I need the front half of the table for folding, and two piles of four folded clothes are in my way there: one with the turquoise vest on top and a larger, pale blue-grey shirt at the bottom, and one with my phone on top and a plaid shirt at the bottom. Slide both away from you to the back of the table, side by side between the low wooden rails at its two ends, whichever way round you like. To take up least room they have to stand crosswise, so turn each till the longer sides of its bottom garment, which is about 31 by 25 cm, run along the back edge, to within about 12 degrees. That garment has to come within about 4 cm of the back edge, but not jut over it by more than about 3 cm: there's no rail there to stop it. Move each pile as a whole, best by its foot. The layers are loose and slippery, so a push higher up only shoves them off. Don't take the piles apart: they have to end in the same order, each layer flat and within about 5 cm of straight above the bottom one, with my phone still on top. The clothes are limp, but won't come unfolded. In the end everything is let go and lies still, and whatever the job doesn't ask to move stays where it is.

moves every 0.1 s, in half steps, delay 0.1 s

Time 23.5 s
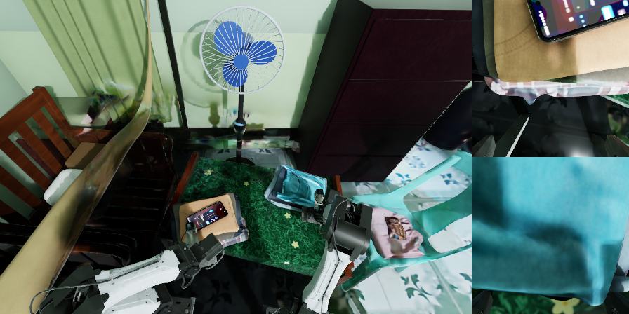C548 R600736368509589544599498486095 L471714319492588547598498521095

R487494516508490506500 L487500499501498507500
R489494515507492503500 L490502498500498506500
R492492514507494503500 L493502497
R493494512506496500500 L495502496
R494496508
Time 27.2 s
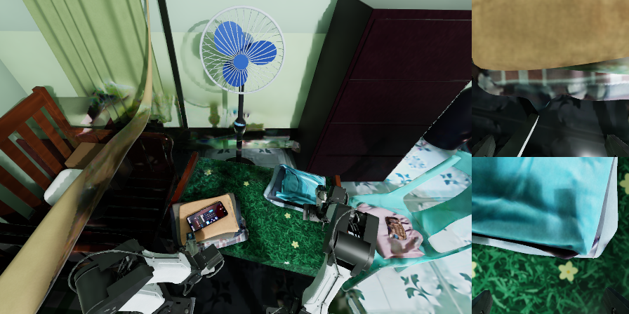C548 R596719364505588547599500489095 L468732318486588546598504521095

R503414471 L509512532505502493500
R499420456 L501508529
R498428454 L496506524
R494432448 L501502524
R489444443 L506500526497506501500
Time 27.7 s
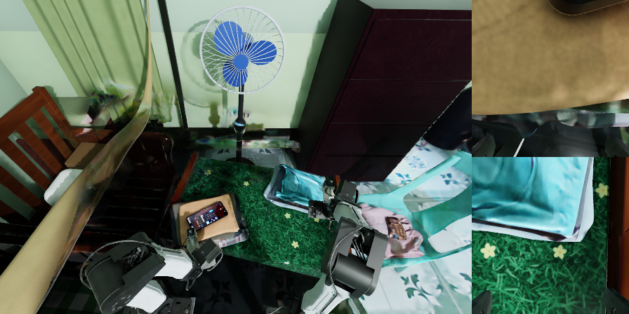C548 R596704358506587549599500488095 L468733322489587547598501522095

R489456448 L511492535
R492462458 L515488543
R495476474 L517486548507502499500
R498488484 L518488551508502497500
R499492491 L519488553508502497500
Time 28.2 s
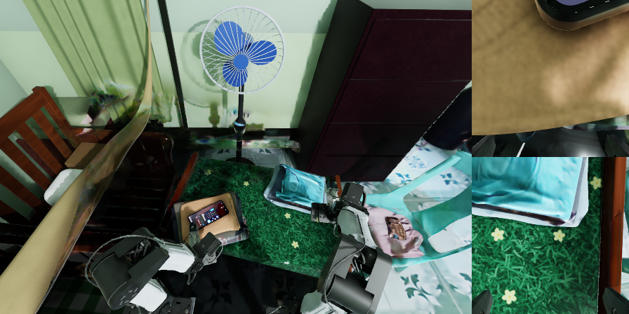C548 R595698351505588547599500489095 L469733325488589544598504519095

R502492494 L521488559510502496500
R503490497 L524488562510500496500
R503490499 L523488564511500494500
R502490501 L524486566513500495500
R500494500 L524486566514502493500
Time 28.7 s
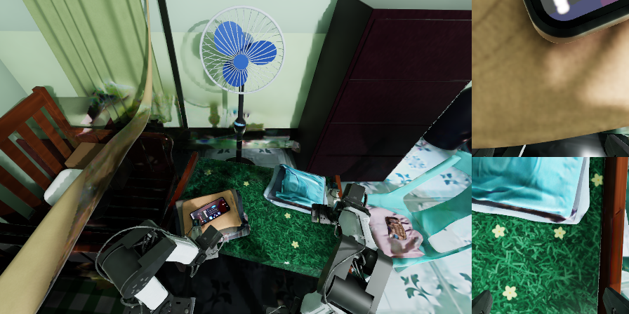C548 R595698351504588548599501490095 L471733330488590542598505518095

L526486569514502493500
L530484575516502492500
L530482573516502492500
L530482573515502491500
L531484571514504493500
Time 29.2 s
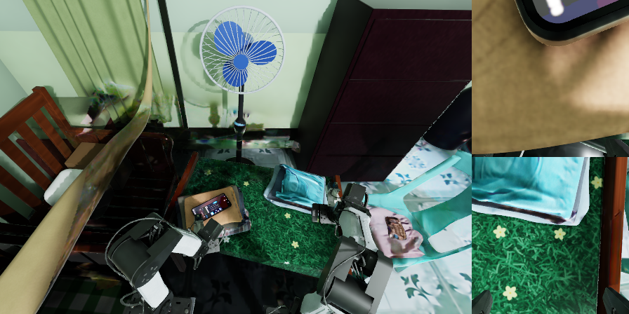C548 R595697351504587548600501490095 L472733337488590542598505517095

L531484571514504493500
L529486571512506492500
L528486572512506492500
L529488577512508492500
L528488579512508492500
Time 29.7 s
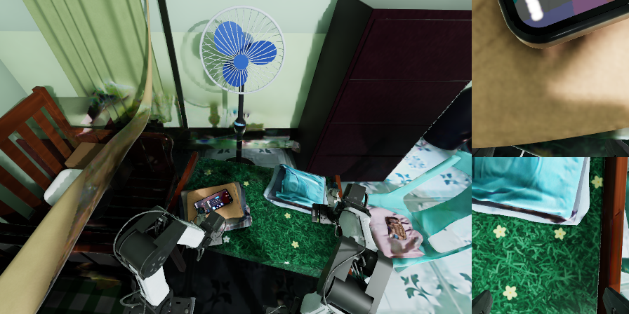C548 R595697351504588548600501490095 L474733344489590543599505516095

L528488583512510492500
L529486588512512492500
L528486589512512492500
L526486589512514492500
L524488588512516492500
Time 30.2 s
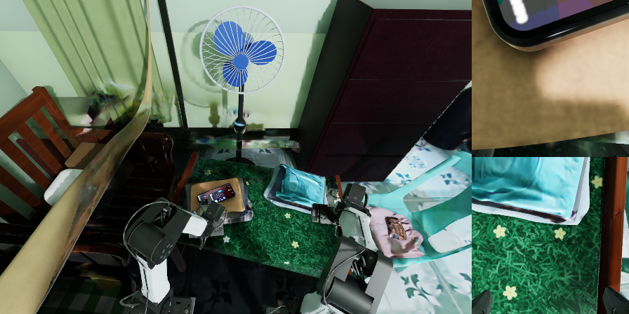C548 R595697351504588548600501490095 L476733355491590543599504511095

L521488586511516494500
L520488588511518494500
L517488589511518494500
L515488589512520492500
L512488587511522494500
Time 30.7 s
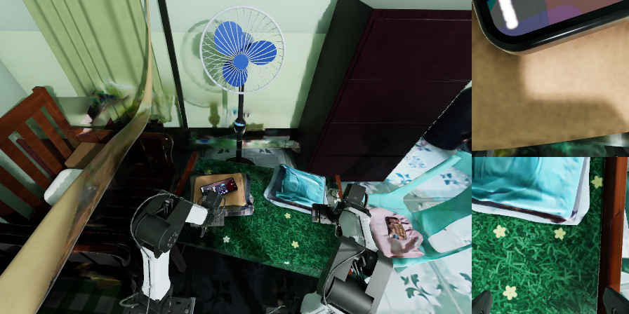C548 R595697351504588548600501490095 L477733366495590544600503503095

L510488586511522494500
L507488587511524494500
L505490587511524494500
L503490586511524494500
L502492583511526494500
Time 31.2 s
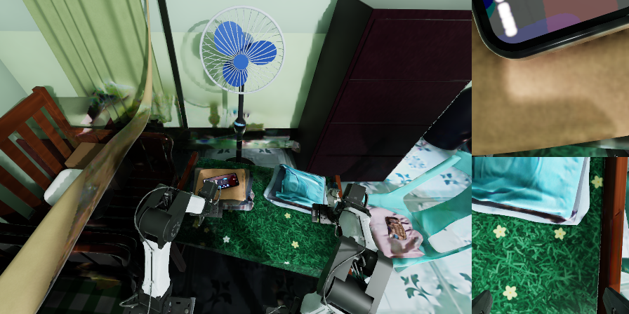C548 R595697351504588548600501490095 L476733376501590543600502492095

L501492581511524494500
L503492566511520494500
L503494560511518494500
L503496555511516494500
L503498555511516494500
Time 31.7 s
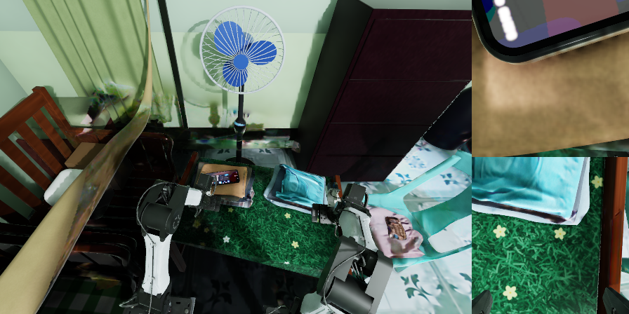C548 R595697351504588548600501490095 L474733384506590543598502482095

L504498554511514494500
L505496550511512494500
L505494550511512494500
L504494549511512494500
L504496549511512494500
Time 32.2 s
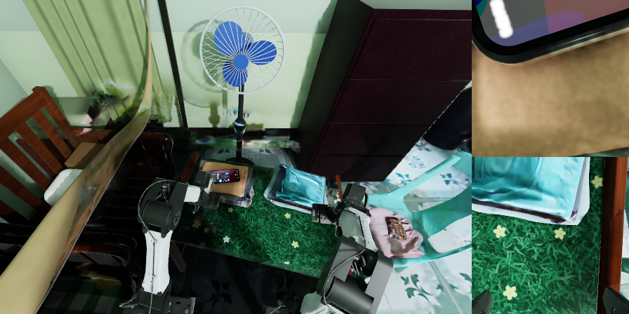C548 R595697351504588548600501490095 L473734387509590542597501477095

L505496545511508494500
L505496539511506494500
L507494535511504494500
L507494535511504494500
L508494534511504494500
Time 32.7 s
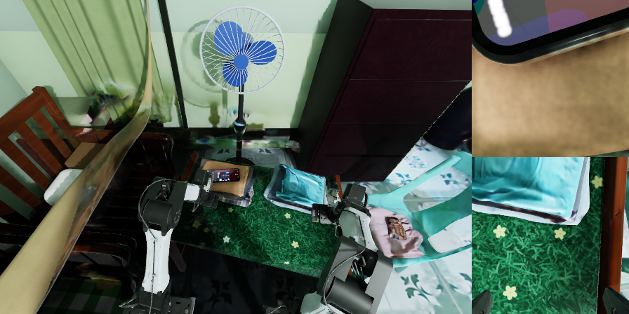C548 R595697351504588548600501490095 L473734389510590542597501475095

L508494534511504494500
L507492531511504494500
L506490526510502496500
L506490522510500498500
L505490515507500499500
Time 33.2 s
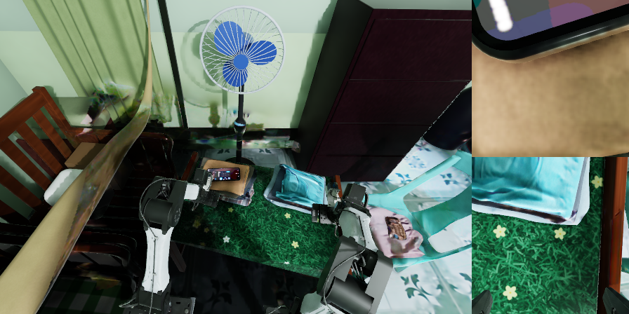C548 R595697351504588548600501490095 L473735392512589544596500473095

L504492510
L503492508
L502494505
L503494503
L501494503
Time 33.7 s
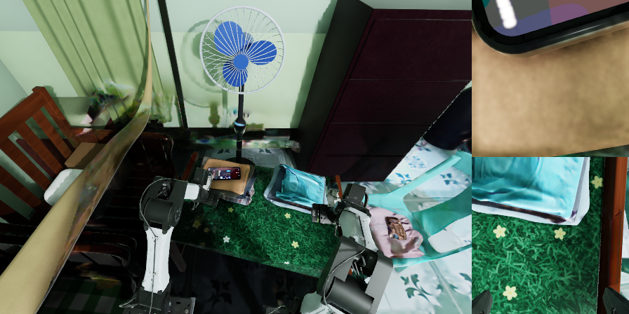C548 R595697351504588548600501490095 L474734393512588545596500473095

L501496503
L499496502
L499496502
hold
hold
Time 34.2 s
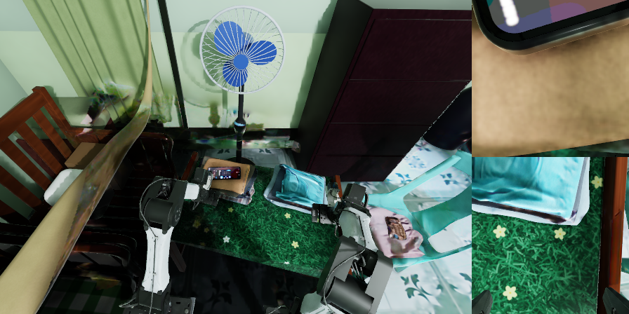C548 R595697351504588548600501490095 L474734393512588546596501473095

hold
hold
hold
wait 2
L496492488
L493488475
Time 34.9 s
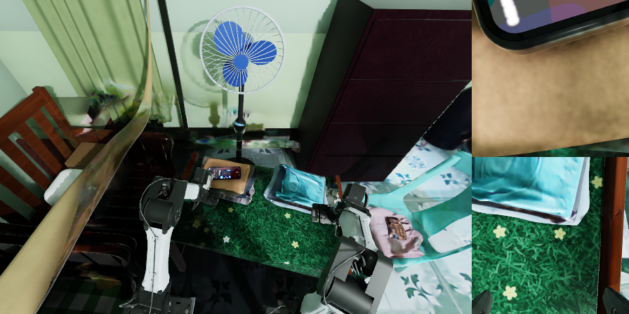C548 R595697351504588548600501490095 L474734393512588546596501473095

L490478461
L486468449
L485458442493500501500
L485458437488500502500
L482452434483500504500
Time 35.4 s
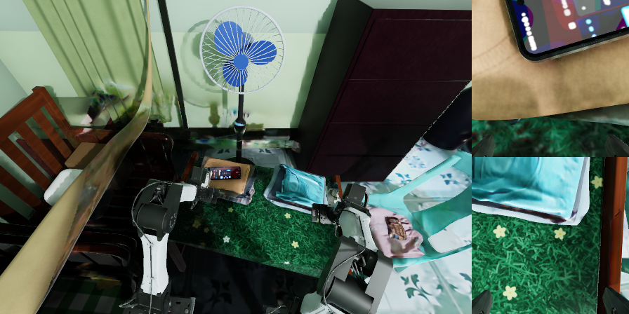C548 R595697351504588548600501490095 L474722393514583554596501474095

L481450425479502504500
L477444410474502505500
L475440399474502506500
L473446387474500506500
L472456380473500508500
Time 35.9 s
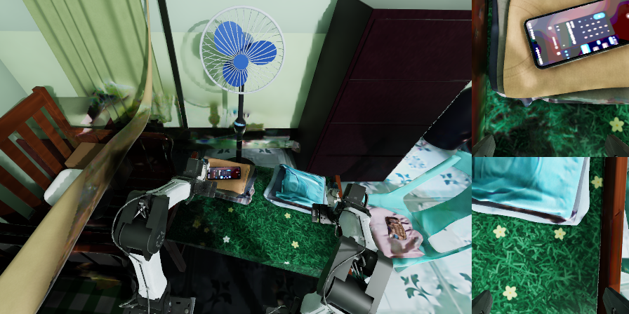C548 R595697351504588548600501490095 L473703388515581557596500473095

L473482383471500507500
L473502387466502508500
L477530408466502508500
L481546425468502509500
L485554437471502507500
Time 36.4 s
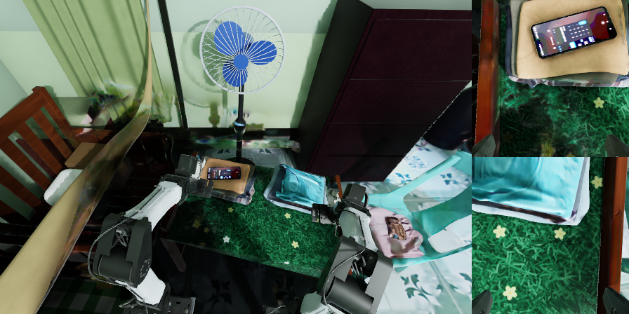C548 R595697351504588548600501490095 L471689378515581556596500474095

L486552444473502508500
L487550447475502507500
L486548449475502507500
L488540456478502506500
L491524470485500505500
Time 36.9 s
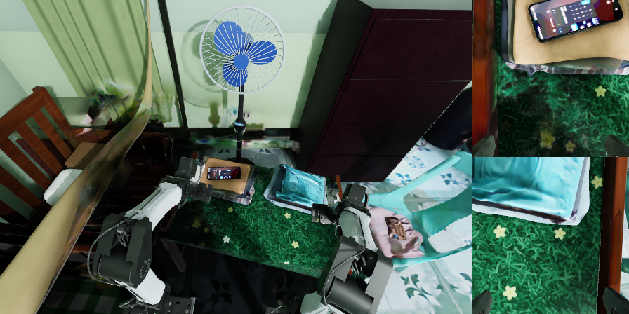C548 R595697351504588548600501490095 L469694373514586549596500474095

L494512482492500503500
L496508490
L497502497
hold
L498496504
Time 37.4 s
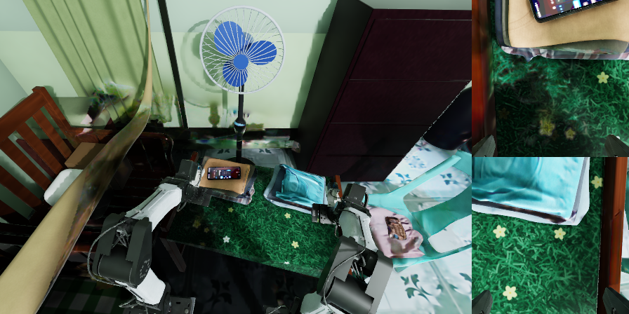C548 R595697351504588548600501490095 L469696370513588545596500473095

L500496504
L500496504
L500496504
L500496504
L501496503
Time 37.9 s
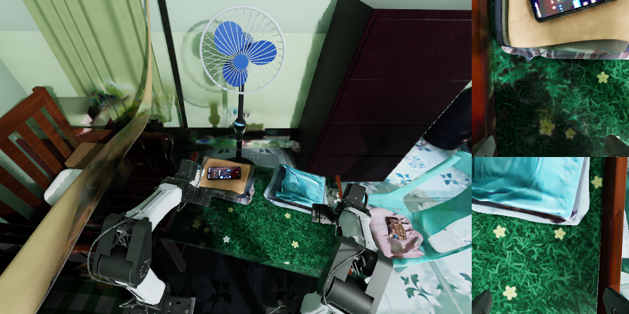C548 R595697351504588548600501490095 L469696370513588546596500473095

L500496504
L501496503
hold
hold
hold
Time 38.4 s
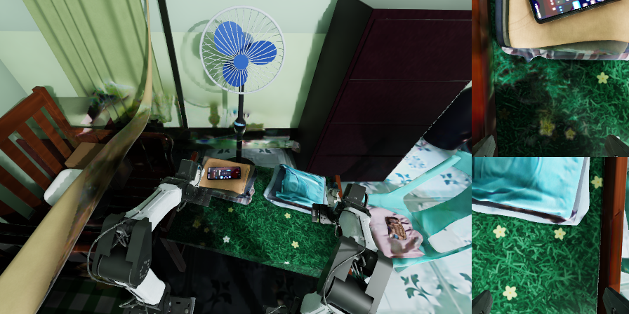C548 R595697351504588548600501490095 L469696370513588546596500473095

hold
hold
hold
hold
hold
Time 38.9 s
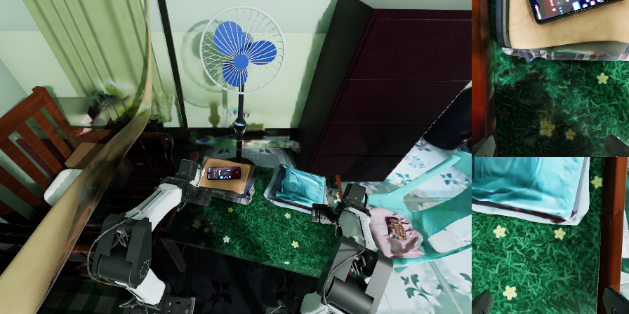C548 R595697351504588548600501490095 L469696370513588546596500473095

done
